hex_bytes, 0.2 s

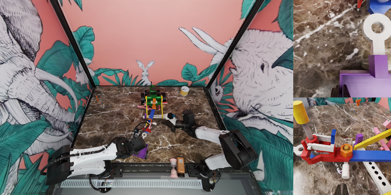R 130 767 396, -89 37 28, 29 -2 96, 1. L -66 820 260, 13 87 47, 96 1 -28, 3. Camera 880, 1 77 63, 100 -2 0

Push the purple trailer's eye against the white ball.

800800800800800800FA67FD7FB7FF8077FB7FEFFF
